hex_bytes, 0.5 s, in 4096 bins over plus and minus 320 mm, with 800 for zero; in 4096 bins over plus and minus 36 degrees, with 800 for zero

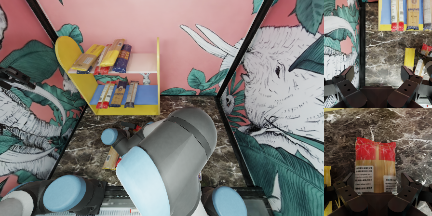R -164 772 381, 26 87 43, 94 -12 -32, 84. L -524 311 350, 0 97 26, 100 0 -1, 85. Camera 798, 1 77 63, 100 -1 0

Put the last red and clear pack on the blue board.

7788007C48748C7844010800800800800800800011
